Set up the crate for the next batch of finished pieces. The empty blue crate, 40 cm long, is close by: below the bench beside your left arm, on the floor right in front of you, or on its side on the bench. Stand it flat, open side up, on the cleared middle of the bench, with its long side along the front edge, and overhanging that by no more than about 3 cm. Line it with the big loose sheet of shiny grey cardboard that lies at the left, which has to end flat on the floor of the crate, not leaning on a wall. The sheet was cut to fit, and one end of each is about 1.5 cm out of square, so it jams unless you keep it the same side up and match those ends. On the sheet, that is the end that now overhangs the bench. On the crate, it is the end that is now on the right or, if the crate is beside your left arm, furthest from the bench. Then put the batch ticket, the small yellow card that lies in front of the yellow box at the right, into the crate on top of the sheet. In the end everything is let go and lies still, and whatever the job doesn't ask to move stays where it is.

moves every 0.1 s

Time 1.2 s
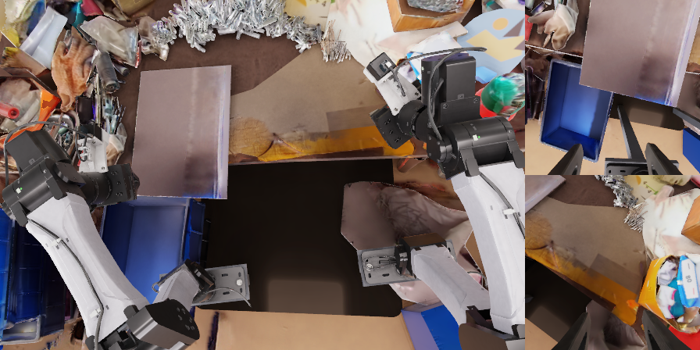C574 R537659324469576558579487560051 L412670289498596530599497516056

R458500510524473499500 L492529487500505498500
R457499510524473499500 L492529487500505498500
R457499509525473499500 L492529487501505498500
R457498509525473500500 L492530486501505497500
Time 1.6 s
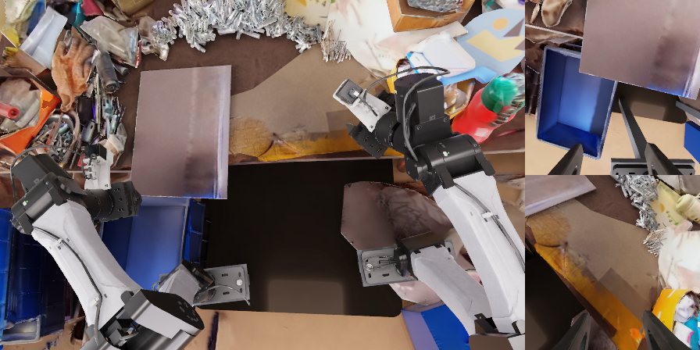C574 R526667324456569558562476575051 L409682283501597525599495516056

R457498507525472500500 L492531486500504497500
R456497506525472500500 L492532486500504497500
R455496505526472501500 L492534487499505497500
R455499503525472501500 L492536486499505496500
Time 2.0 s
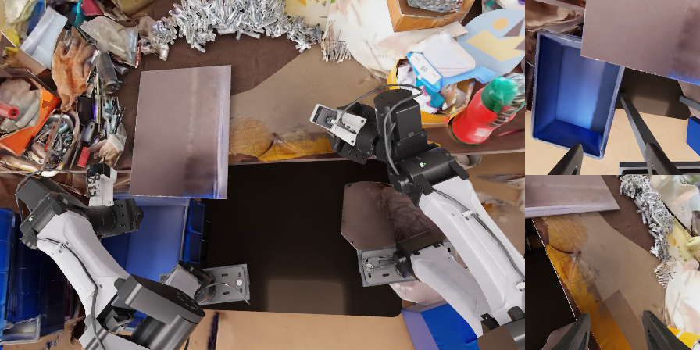C574 R515673323443561556541462583051 L406693276503598522599493516056

R455502502524473500500 L493536485498504496500
R455503501524473500500 L492536484499504496500
R455502500524473501500 L493536484499504497500
R456502499525473501500 L492536483498504497500
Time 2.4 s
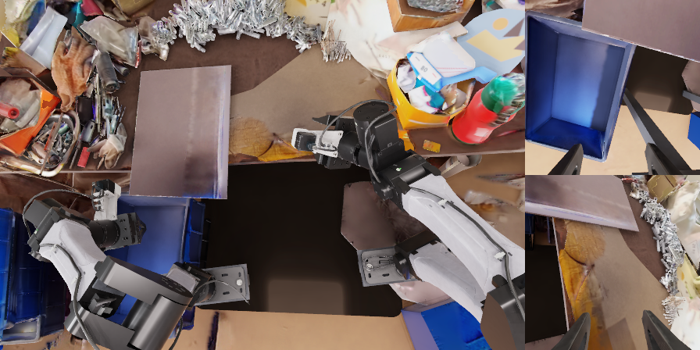C574 R504681321432556548519449584051 L403704270507598518598490515056

R456501497525473502500 L493536483498504497500
R456501495526473502500 L492537482497504498500
R456501494526473502500 L493538480497504498500
R457501493526473503500 L493538479496504498500
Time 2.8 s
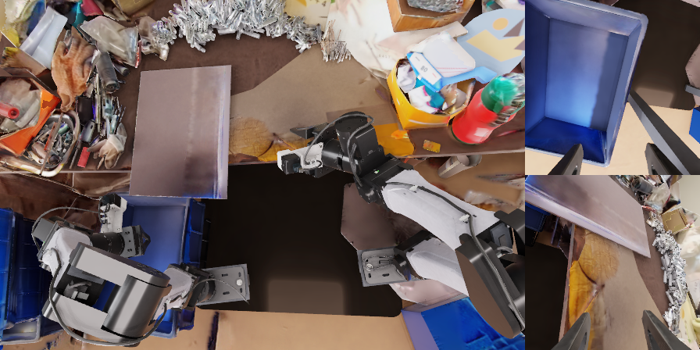C574 R493689319423551539497437577051 L401716264510598515598487515056

R457501491526473503500 L493538479496504499500
R458502490526473504500 L494539480496505499500
R458502488526473504500 L496540481495505499500
R459504487526473504500 L497541482495505499500
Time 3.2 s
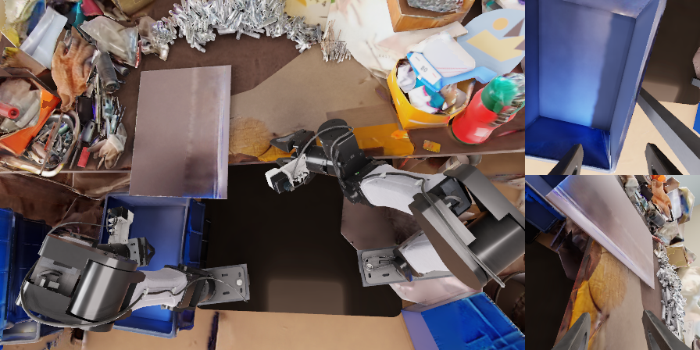C574 R482697315416546528479425563051 L400729257513599511598486514056

R459504486526473505500 L500542486494506500500
R459505486526473506500 L502543489494507500500
R458504488527474507500 L509542494493508501500
R458500491527475508500 L513539498493509502500
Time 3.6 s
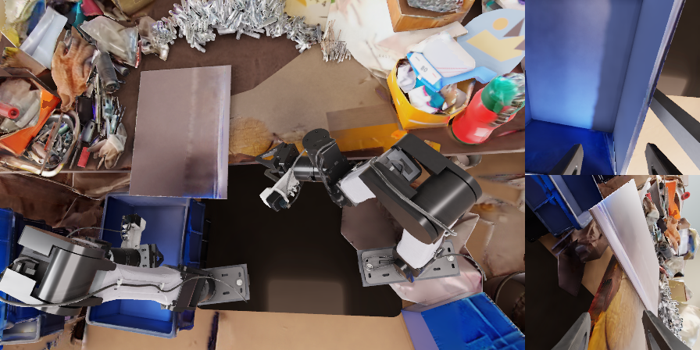C574 R473707309412544514465417544051 L402742254514599504599486509056

R467491495522480509500 L511526500495507502500
R471491496520482509500 L512519501496506502500
R474494495518484508500 L513515501496504502500
R474499493516484507500 L520515500495505501500
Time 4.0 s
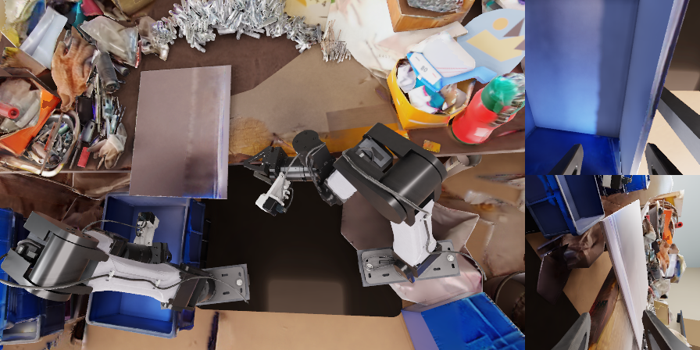C574 R466709308408539508464410525051 L404748255510600500600490500056

R478500492513486506500 L521513498495504499500
R481497494512487506500 L517510497496502499500
R483496496511489506500 L514508497496501499500
R484497495509490506500 L515507497496501499500
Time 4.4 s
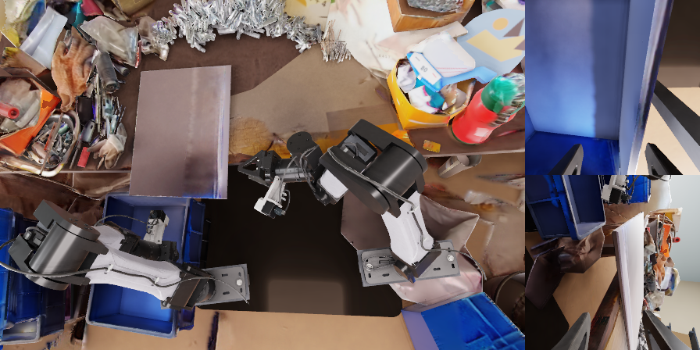C574 R463712307407537503464408515051 L408751256508600498600492496056

R485498495508490505500 L517506496496501498500
R485498496508491505500 L517506495496501498500
R485497497508491505500 L517506494496501498500
R487496498508493505500 L515505494496500497500
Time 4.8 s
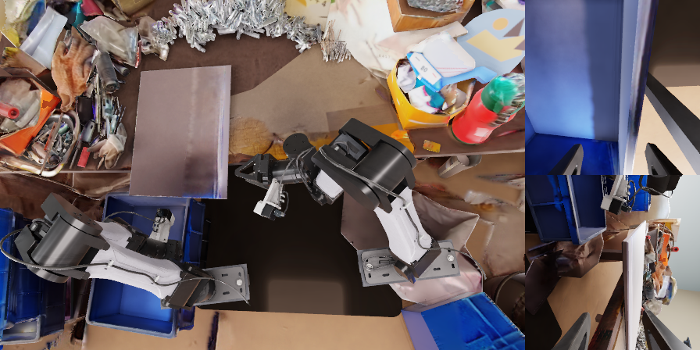C574 R461714305407536499464407510051 L410752257506600497600493493056

R489494499506494505500 L512504493496499497500
R491493501505496505500 L509502494496499497500
R492492501505496505500 L510502493496499497500
R492492501505496504500 L510502493496499496500
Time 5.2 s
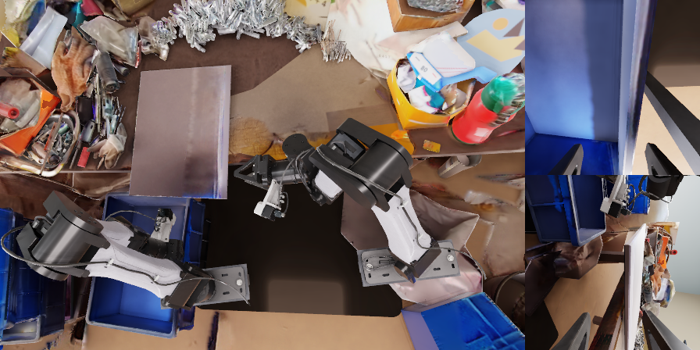C574 R460714305407536498464407508051 L410753257506600497600494493056

R492492501504497504500 L510502492496499496500
R493493502504497504500 L510501493497499496500
R495494503503499503500 L508500494497500497500
R498496503502500502500 L507500495498500497500
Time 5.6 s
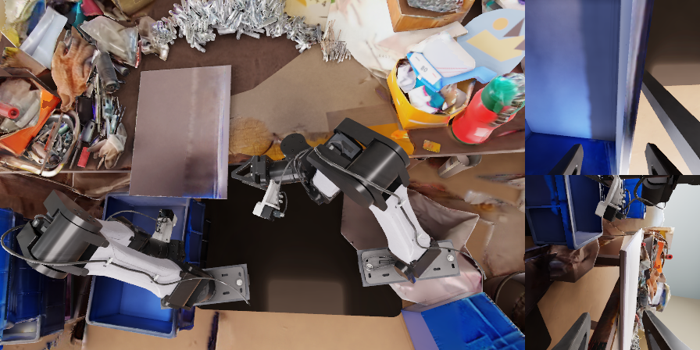C574 R459713304406533495466406505051 L411753256507600495600493494056

R499496504 L506500495498500497500
R499496504 L505500496
R499497504 L503499498
R499497503 L501499499
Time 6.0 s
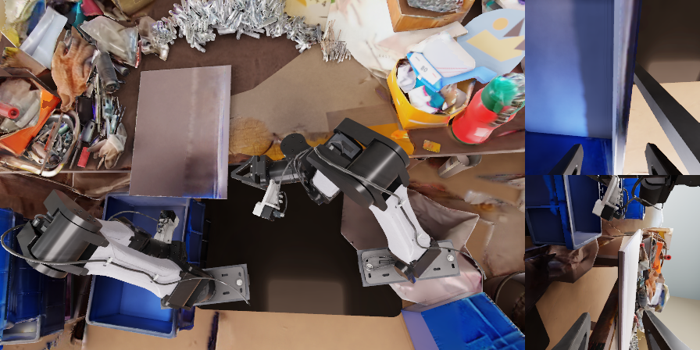C574 R459713304406533495467406504051 L413753255509599494599490494056

R499498503
R499498503
R499499502
R500499502
R500500502
R500500502
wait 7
R495501500 L499505500
R489502498501502500500 L500510498
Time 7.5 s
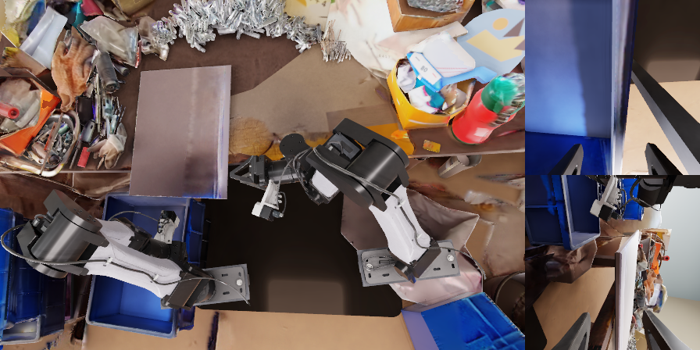C574 R457712304405532495468405503051 L413753255510599493599490494056

R483504497501503500500 L500516496500500499500
R482506498501505499500 L500520494
R486508497500504499500 L497517497
R490510497498504498500 L493515501502501502500
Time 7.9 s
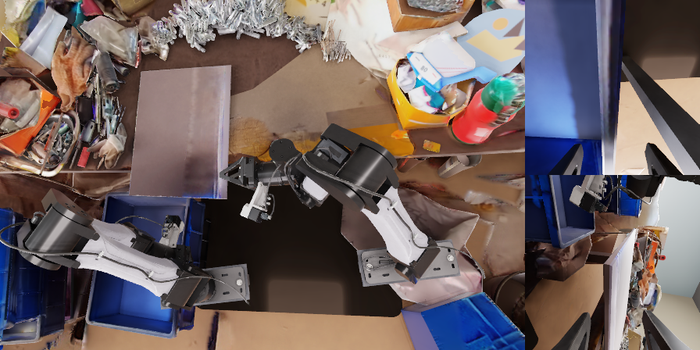C574 R451712304405530499470405500051 L416757252514599491599486496056

R493512496497503497500 L491513503503501502500
R493512496496503497500 L492513503502501502500
R495512495496502497500 L495512502
R495513494495502497500 L496512501
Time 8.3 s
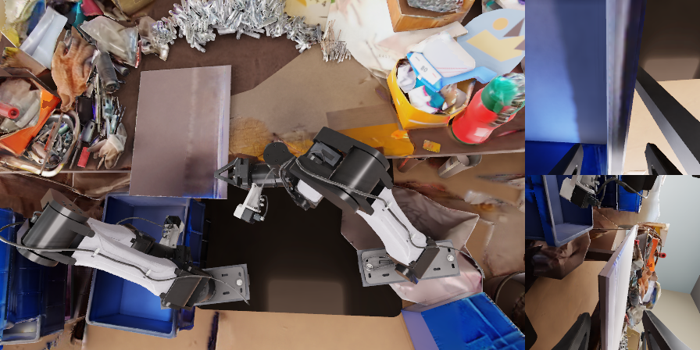C574 R448712304404529503471404499051 L415760252514599492599486495056

R496513494495501497500 L496511501
R495514493495501496500 L496512501501501501500
R497513492495500496500 L495510501
R500513492495500496460 L496508501502500501460
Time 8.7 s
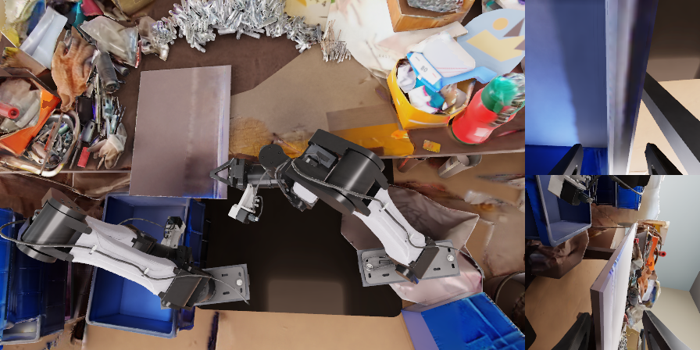C574 R445712305404529505471404499041 L415762252514599492599486495047

R503514492495500496460 L496505501502500501460
R504515491495499496469 L497504501501500501463
R504514490495498496488 L498504501501501501483
R504517489495497495490 L500504501501500500493
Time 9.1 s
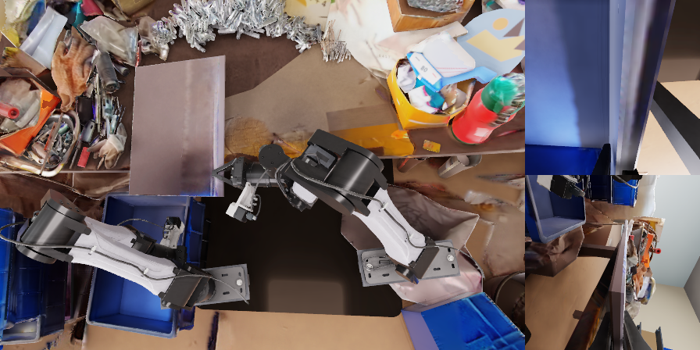C574 R444710306404526507474403498010 L414763252513599492599487495008

R506522488493498493491 L500504501501501500493
R506522489493498492491 L500504501501501500493
R506522489493498492491 L500504501
R506521489494498493491 L500504500
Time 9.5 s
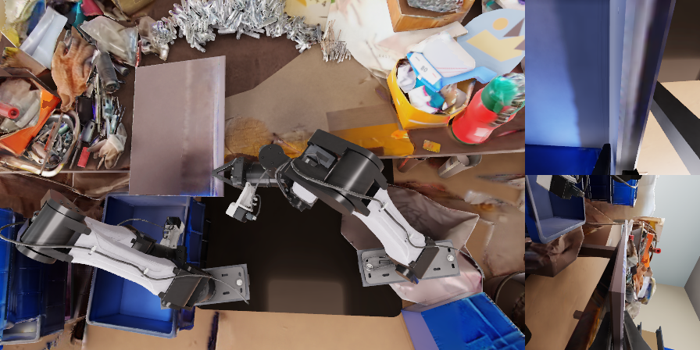C574 R444710306404526507474403499010 L414763252513599492599487495008

R506520490494498493491 L500504501
R506519490495498493492 L500504501
R506519490495498493491 L500504501
R506519490495498493492 L500504501
R505518491495498494491 L500504501
R504517492495498494492 L500504501
R504516492496498494492 L500504500
R504503492495498494491 L497492502
R503491492494498494492 L493481504501501501493
R501472493493498494492 L482466505501501505493
R498457495492498494492 L473455505502501507493
R499446496493499496492 L461453498501499510494
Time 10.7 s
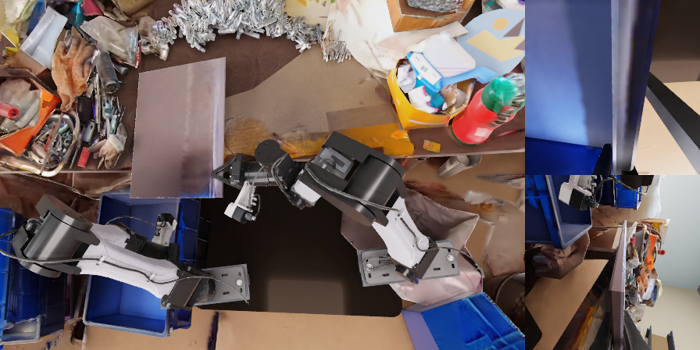C574 R445704304406533504467406505010 L410754254511599494599489495007

R499438497495500498492 L447454490500497513493
R512435494499502502492 L438454480499495517494
R525432491502504505492 L433451472498495521493
R539432494505509508493 L437442468497497525494
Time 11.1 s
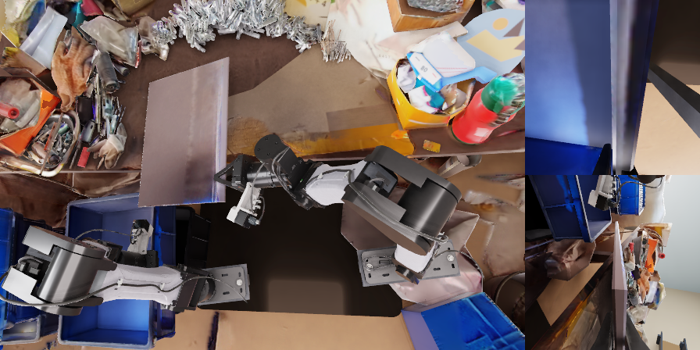C574 R452694297409540501460409509008 L399742248503600497600497504007

R545431502506513509493 L441435468496499527494
R528438514507513511493 L452449479496501523494
R522438523508515513494 L457452487497503522493
R521438531509518514494 L459451491497503523494
